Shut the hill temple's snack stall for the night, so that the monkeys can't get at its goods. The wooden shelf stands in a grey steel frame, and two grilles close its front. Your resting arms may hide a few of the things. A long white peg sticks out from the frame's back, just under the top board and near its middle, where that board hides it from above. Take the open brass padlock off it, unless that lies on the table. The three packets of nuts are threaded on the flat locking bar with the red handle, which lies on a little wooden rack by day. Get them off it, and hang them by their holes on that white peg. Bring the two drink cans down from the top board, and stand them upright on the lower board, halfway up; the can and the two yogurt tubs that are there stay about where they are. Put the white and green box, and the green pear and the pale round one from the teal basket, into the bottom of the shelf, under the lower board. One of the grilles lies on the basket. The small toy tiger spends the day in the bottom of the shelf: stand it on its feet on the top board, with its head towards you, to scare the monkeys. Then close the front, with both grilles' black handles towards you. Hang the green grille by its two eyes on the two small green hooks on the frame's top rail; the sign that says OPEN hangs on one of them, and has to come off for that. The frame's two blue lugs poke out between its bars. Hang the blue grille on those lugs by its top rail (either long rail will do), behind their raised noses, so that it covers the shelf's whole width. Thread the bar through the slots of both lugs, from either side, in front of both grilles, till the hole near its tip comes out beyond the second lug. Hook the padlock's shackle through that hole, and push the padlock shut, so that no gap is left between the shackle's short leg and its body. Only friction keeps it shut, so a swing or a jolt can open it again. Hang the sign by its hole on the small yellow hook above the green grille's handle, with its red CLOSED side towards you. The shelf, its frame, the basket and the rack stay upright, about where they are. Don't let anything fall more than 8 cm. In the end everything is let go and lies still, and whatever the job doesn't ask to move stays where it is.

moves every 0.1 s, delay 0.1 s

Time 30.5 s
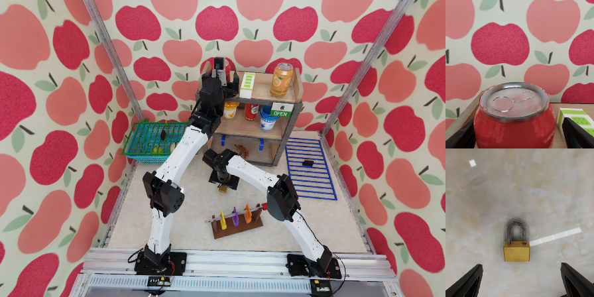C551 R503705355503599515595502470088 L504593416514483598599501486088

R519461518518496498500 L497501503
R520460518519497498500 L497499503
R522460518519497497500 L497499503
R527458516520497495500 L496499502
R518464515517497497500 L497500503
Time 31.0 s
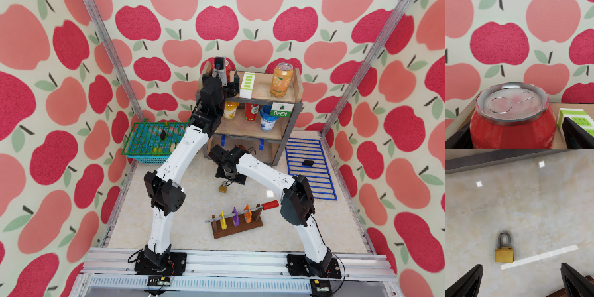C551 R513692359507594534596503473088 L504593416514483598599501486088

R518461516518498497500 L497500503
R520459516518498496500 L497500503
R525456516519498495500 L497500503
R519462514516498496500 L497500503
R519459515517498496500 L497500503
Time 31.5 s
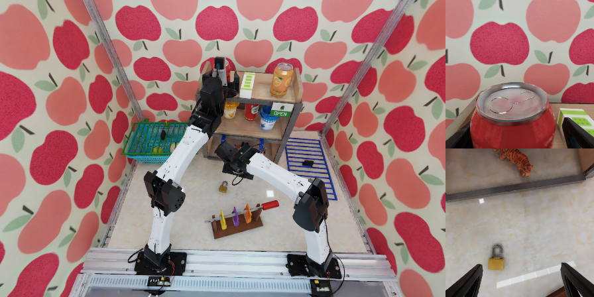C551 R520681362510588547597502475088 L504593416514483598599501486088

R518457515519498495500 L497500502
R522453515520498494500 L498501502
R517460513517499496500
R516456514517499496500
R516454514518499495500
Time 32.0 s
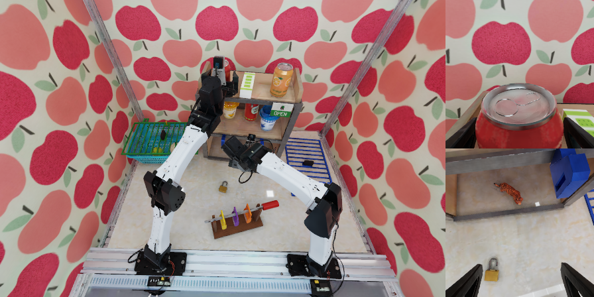C551 R527668365513577562597502477088 L503593417513484598599501487088

R518449515520499494500
R514455512517499496500
R515451512518500497500
R515450512518500496500
R516445513520500495500
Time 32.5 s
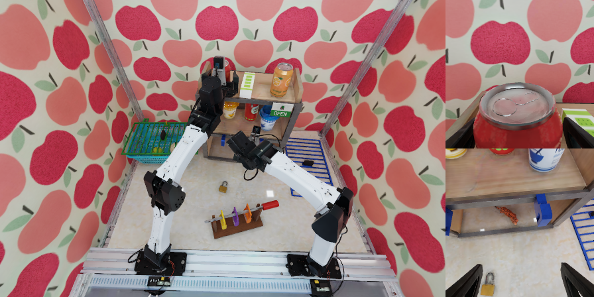C551 R532657368516567572598500478088 L503593417514484598599502486088

R514449511518500497500
R514445510519501497500
R514441510520501497500
R515436511521502497500
R513442509519502498500
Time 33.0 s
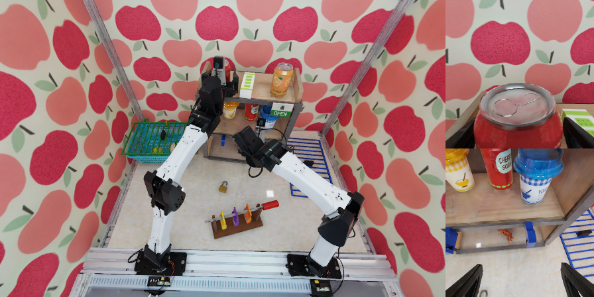C551 R536644371520555581598496479088 L503593417514484598599501486088

R514439508520502499500
R514437508520502499500
R515433509521502499500
R514439507519502499500
R514437507520502500500
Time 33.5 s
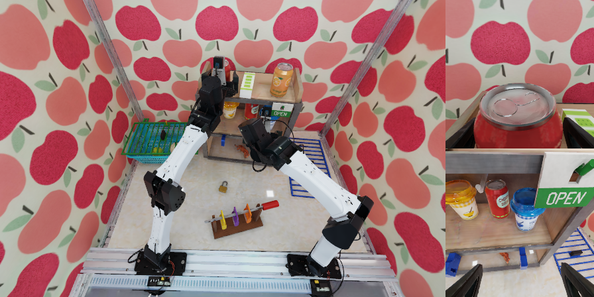C551 R540628375523538590597495478088 L503593417514484598599501486088

R513435508521502500500
R514430509523502501500
R513436507521502502500
R512439509521500501500
R511443512521500501500
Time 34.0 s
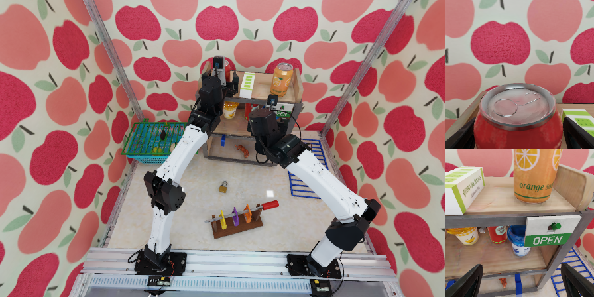C551 R543614380524522595597495477088 L503593417514484598599501486088

R510450510519500501500
R509458509517499500500
R506464507515498500500
R506466505514498500500
R506466503514498501500
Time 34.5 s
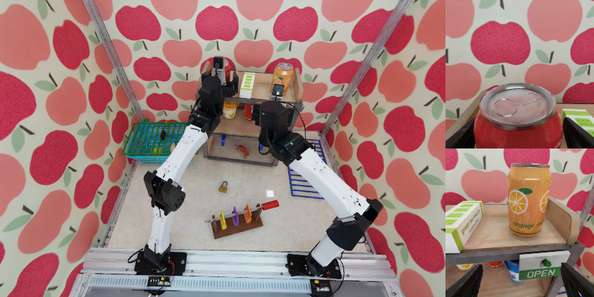C551 R547606385525509596597495475088 L503593417514484598599501486088

R504471500512498502500
R504474500510499502500
R505477501510499503500
R506479503509499503500
R505481504509499502500
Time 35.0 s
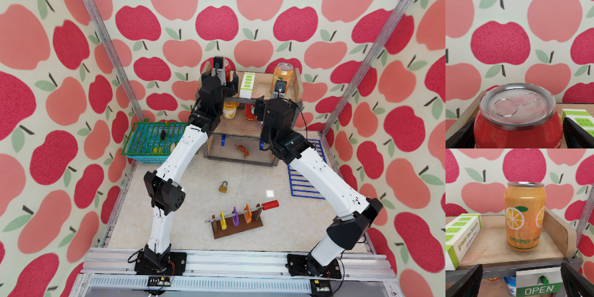C551 R549602388526501597597496474088 L503593417514484598599501486088

R503483503508499502500
R500486501507499502500
R498488500506499501500
R498490500505498501500
R498492500504498501500
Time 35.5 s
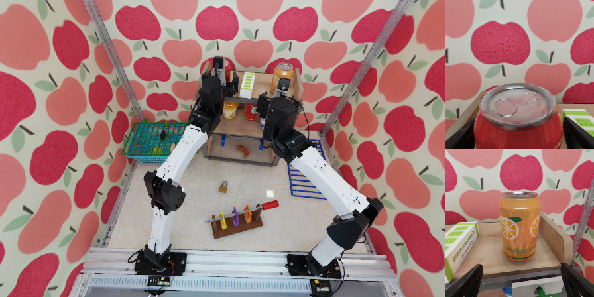C551 R550600389526498596596498474088 L503593417514484598599501486088

R498492499504499501500
R498492499504499501500
R498492499504499501500
R499492499504499501500
R498492499504499501500
R499492499504499501500
R499491499504499502500
R499492499504499502500
R499492499504499502500
R498492499504499502500
R499492499504499502500
R499491499504499502500
R499492499504499502500
R499491499504499502500
R499492499504499502500
R499491499504499502500
R499491499504499502500
R499491499504499502500
R499491499504499502500
R498492499504499502500
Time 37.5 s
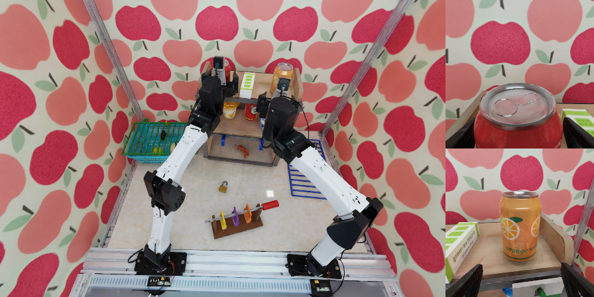C551 R550600389526498596596497474088 L503593417514484598599501486088

R499492499503499501500
R499494499
R499496499
R499496499
R499496499 L500497499501500499460
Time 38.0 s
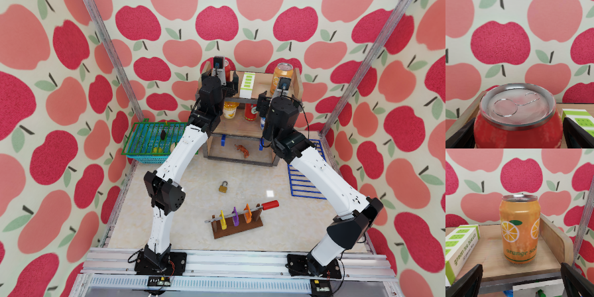C551 R550599389526496596597499474088 L503593417514484598599501486088

R499496499 L499494497502500499460
R499496499 L499483493503500498460
R499496499 L500472488505501497460
R499497499 L498459480508500496460
R499498499 L495447471512500493460
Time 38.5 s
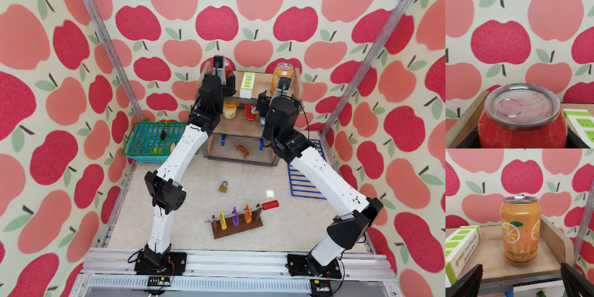C551 R550598389526496597597499474088 L503593417514485598599502487066

R500498499 L492448469513500493490
L493451468514500493490
L491452462513500493490
L487449455514499493490
L485450446513499494490
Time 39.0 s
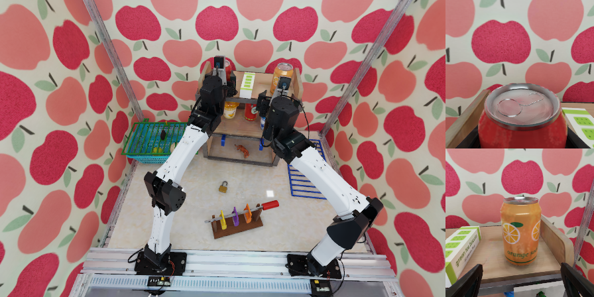C551 R550598389525495597597499474088 L503593415513485598599501487066

L484451441512499494490
L485451450513499494490
L484452447513499493490
L483454442513499493490
L483454448512499493490
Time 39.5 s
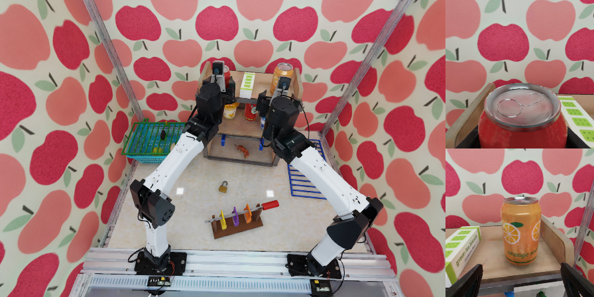C551 R550598389525495597597499474088 L502593404513486598599502488067

L484452455512499493490
L482453453513499492490
L480459445512498492490
L481458447513499492490
L480455446516498489490
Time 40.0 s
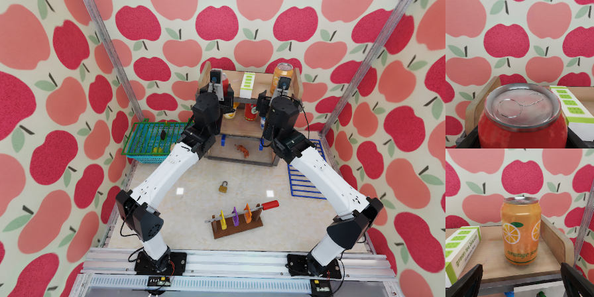C551 R550598389525495597597499475088 L500594393512488599599503489067

L478458448517496488490
L478475455516493487490
L481486463516492487490
L483495473514492488490
L484500479513491489490
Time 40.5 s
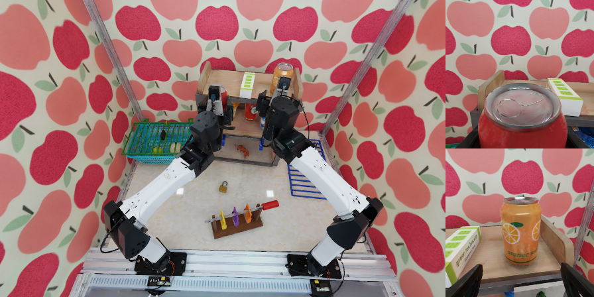C551 R550598389525495597597499475088 L499600383507484599600501493067

L486499480513492488490
L486486479514494488490
L487487480514494488490
L488493481513494488490
L490505482511493489490
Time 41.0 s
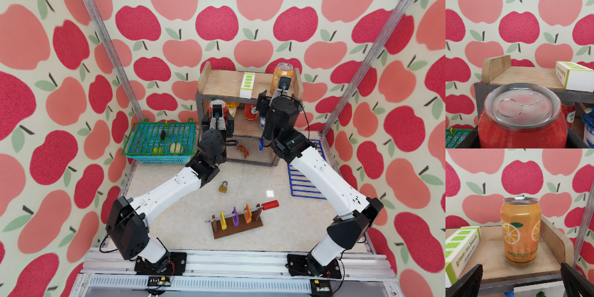C551 R550598389525495597597499475088 L498614382497482598600500503066

L492503484510494490490
L495506488508495492490
L496509489507495493490
L497514490506495494490
L498510490506496494490
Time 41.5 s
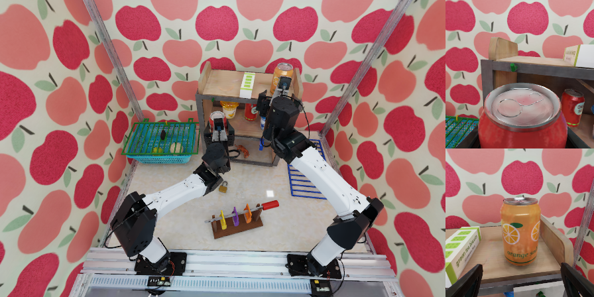C551 R550598389525495597597499475088 L498625381490482598600499510066

L500507493505498496490
L500502493505500496490
L500498494505500496490
L501498494504501497490
L502497495504501497490
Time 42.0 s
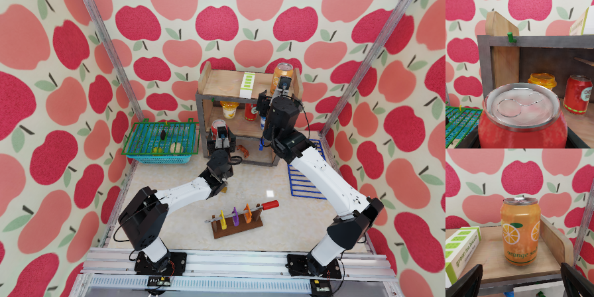C551 R550598389525495597597499475088 L499635382487485598599502513066

L501496494504501497490
L502494494504501497490
L501494493504501497490
L501493493504501497490
L501494494504501497490
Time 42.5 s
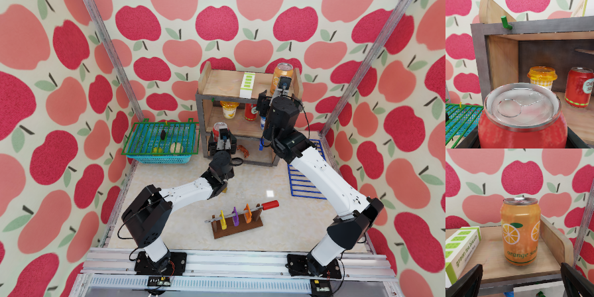C551 R550598389525495597597499475088 L500640382487487598599504513066

L501492494504501497490
L501490493505501497490
L500487492505501496490
L500486492505501496490
L499485492506502495490
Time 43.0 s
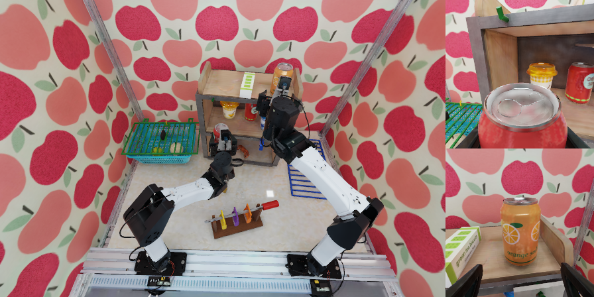C551 R550598389525495597597499475088 L501642383487488599599506513066

L499485492506502495490
L499485492506502495490
L499484492506501495490
L499483493506501495490
L500484493505501496490
L499485493505501496490
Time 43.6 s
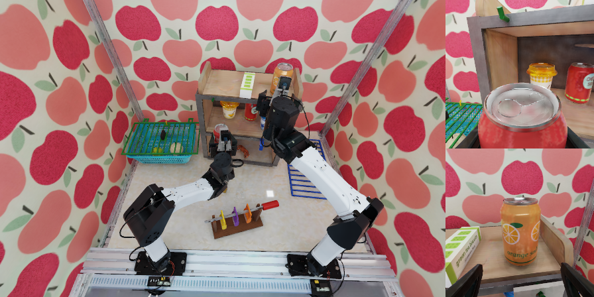C551 R550598389525495597597499475088 L501642382488488598599505513066

L499485494505501496490
L499485494505501496490
L499485494505501496490
L499485494505501496490
L499485494505501496490
L499487494504501497490
L499489495503501497490
L498491496
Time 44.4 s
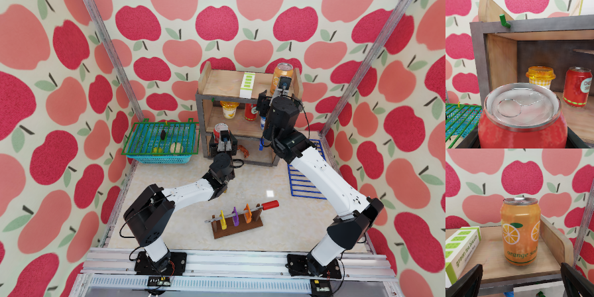C551 R550598389525495597597499475088 L501640382488485598599503513066

L498492497
L498492497
L498492497
L498492497
L498492497
L498492497
L498493497
L498494498
L499497499
